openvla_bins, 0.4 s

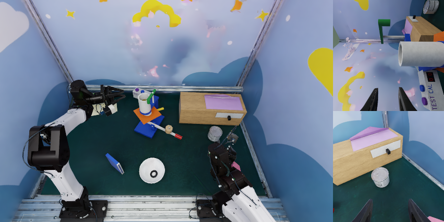R 268 159 765, 41 -38 83, 87 45 -22, 52. L -217 -84 802, 97 -19 17, -1 65 76, 29. Camera 880, 2 -63 -77

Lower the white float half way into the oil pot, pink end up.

140 140 116 132 158 156 142 128 128 128 128 128 128 81
